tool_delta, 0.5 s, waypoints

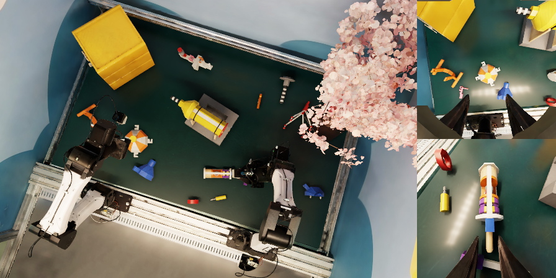R 132 1377 39, -70 71 1, 2 0 100, 32. L -309 1188 158, 16 91 38, 92 0 -39, 64. Camera 1404, 0 99 13, 100 0 0

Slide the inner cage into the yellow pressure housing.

R501502500499501500468 L500500500500500500501
